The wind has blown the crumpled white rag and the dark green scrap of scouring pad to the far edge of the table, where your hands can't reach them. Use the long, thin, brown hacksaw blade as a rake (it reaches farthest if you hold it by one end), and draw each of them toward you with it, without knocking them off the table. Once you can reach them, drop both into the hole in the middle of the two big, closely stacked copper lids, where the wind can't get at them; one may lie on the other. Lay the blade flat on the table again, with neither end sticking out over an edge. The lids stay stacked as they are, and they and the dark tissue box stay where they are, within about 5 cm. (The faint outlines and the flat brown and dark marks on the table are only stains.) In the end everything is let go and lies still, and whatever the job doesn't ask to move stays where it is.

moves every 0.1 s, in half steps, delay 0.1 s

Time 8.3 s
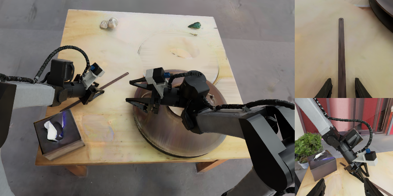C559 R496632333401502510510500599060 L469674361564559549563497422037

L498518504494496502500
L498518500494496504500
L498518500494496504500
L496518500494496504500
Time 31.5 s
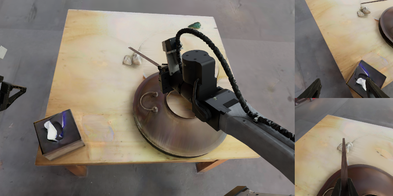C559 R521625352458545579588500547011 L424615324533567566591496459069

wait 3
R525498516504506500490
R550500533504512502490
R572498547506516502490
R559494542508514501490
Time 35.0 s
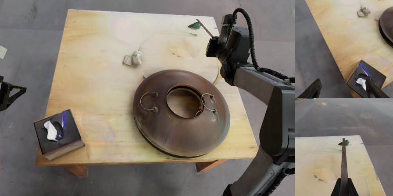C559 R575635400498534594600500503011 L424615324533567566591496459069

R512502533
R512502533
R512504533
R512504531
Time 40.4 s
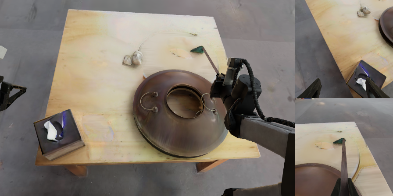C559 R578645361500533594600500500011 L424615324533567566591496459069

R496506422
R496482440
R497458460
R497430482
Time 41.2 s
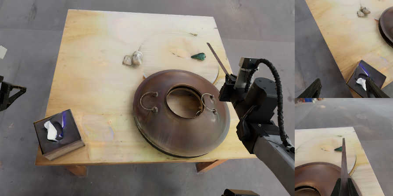C559 R578631352500532595600500500011 L424615324533567566591496459069

R495510490492496499490
R498498494
R498494496
R498490496
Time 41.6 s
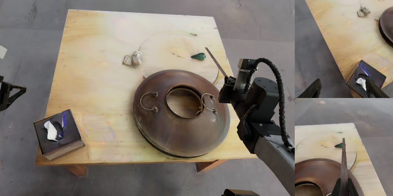C559 R578633351499536593600500501011 L424615324533567566591496459069

R498488498
R498488500
R498490502
R500494502
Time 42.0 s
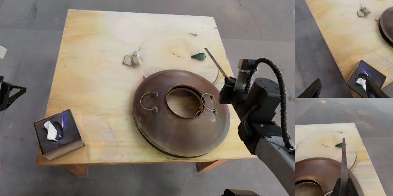C559 R578632350499535594600500502011 L424615324533567566591496459069

R500494502
R500494502
R500496502
hold
hold
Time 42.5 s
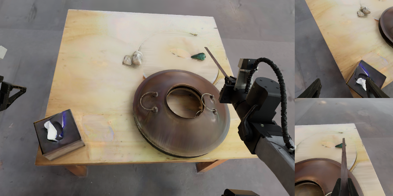C559 R578632350499535594600500502012 L424615324533567566591496459069

hold
R479498516496502500490
R458498531490502501490
R445506544484502501490
R447522544480506501490
R474548526478508502490
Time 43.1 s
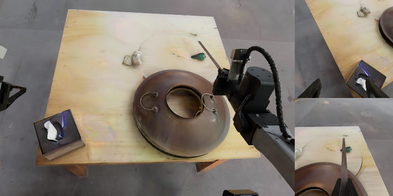C559 R569628357496537593600499505011 L424615324533567566591496459069

R493562511482510501490
R506566502486510501490
R506562498490508501490
R503554486492506501490
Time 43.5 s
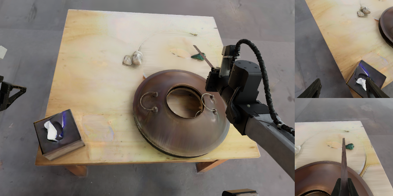C559 R568634359498542591600499503011 L424615324533567566591496459069

R500550474494504500490
R499538462494504502490
R499526454
R501512452
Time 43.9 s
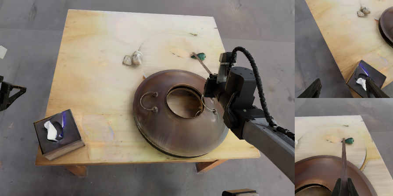C559 R568637355498543590600500502011 L424615324533567566591496459069

R500516450
R501508454496504500490
R501496460494504500490
R502470474496504500490
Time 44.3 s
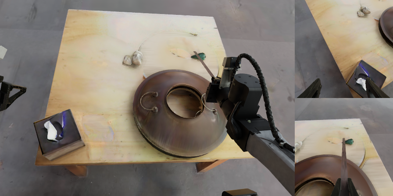C559 R568633350498540592600500502011 L424615324533567566591496459069

R503454484496504500490
R502466494
R502488494494502500490
R501518492490502499490
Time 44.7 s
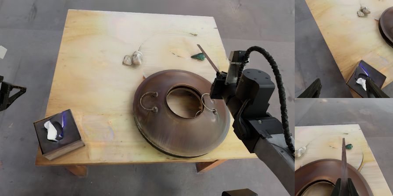C559 R568624349498538593600500502012 L424615324533567566591496459069

R501526492490502499490
R502520494492502499490
R502516496494502500490
R500514496
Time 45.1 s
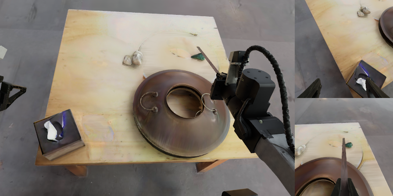C559 R568626348498540591600500502012 L424615324533567566591496459069

R500510498
R500508500
R500506500
R500506500
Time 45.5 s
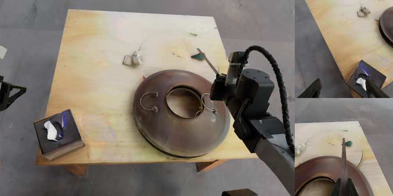C559 R568626348499541591600500501012 L424615324533567566591496459069

R500506500
R500506500
R500504500
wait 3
R501512518
R505522536496500500490
R506526550
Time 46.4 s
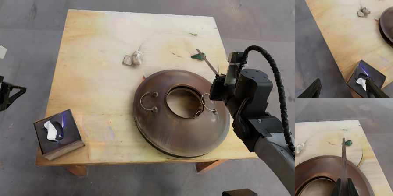C559 R568630349499544590600500501012 L424615324533567566591496459069

R506512558500500500490
R506492554508500501490
R503498542506498500490
R502506526
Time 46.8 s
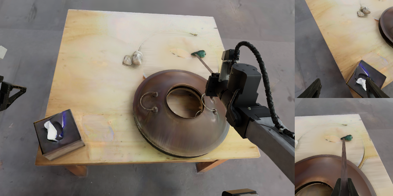C559 R569635356500547588600500500012 L424615324533567566591496459069

R501512516502498500490
R503516510
R502520506
R503518492
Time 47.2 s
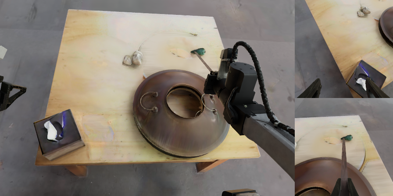C559 R568637359500545589600500500012 L424615324533567566591496459069

R503516480
R502512472
R504508466
R504506466
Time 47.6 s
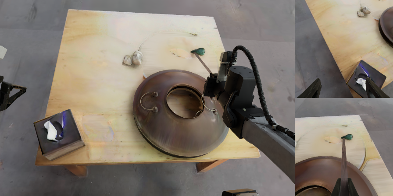C559 R569639356500545589600500500012 L424615324533567566591496459069

R504502466
R502500466
R502502466
R502502466
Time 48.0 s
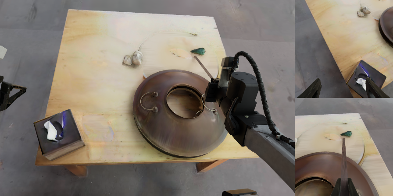C559 R569639351500545589600500500012 L424615324533567566591496459069

R500502468
R500502466
R500502466
R500494476
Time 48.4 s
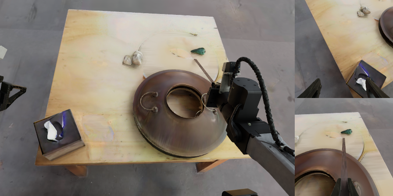C559 R569639347499545589600500501012 L424615324533567566591496459069

R501488486
R502468494
R500446498504500500490
R500426500506500500490
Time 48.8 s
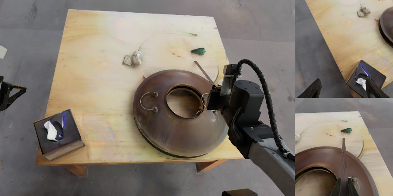C559 R569636345499546589600500501012 L424615324533567566591496459069

R500412502510500501490
R500432502508500499490
R502460500
R502482498
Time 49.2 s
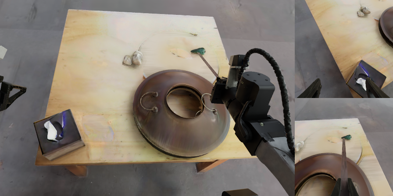C559 R569628346499543590600500501012 L424615324533567566591496459069

R502488498
R500482500
R500480500
R500480502
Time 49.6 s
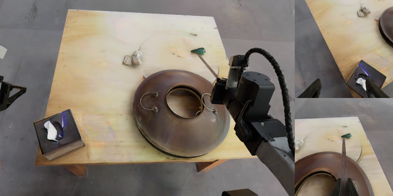C559 R569629345499545589600500501012 L424615324533567566591496459069

R500480502
R500486502
R500494500
hold
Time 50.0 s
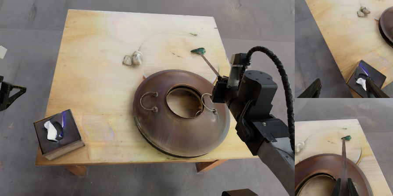C559 R569626346499543590600500501012 L424615324533567566591496459069

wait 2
R515490519504498500508 L522510521
R531482538506496500500 L541520539502498500500
R544474553510494501500 L556532556
R545478567512492501500 L553540562502490498500
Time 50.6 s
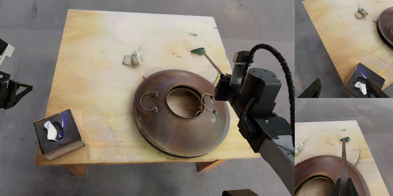C559 R575624350501541591600499499012 L433618328535567565589496455069

R535482572512488501500 L545538569502484500500
R529486576514486501500 L543534571504484500500
R516486555512488501500 L522520555504484502500
R512494559512490501500 L522522553506484502500
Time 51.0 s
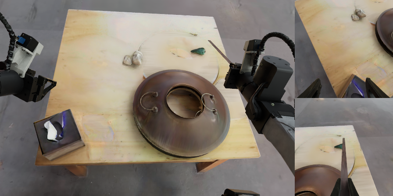C559 R581623360499538592600499501012 L441623337534567566591495458069

R513502569510490501500 L530524556506486502500
R520514585510492501500 L547532563504488500500
R519514563508494501500 L532528550502490500500
R518514561508494501500 L528522552504488500506
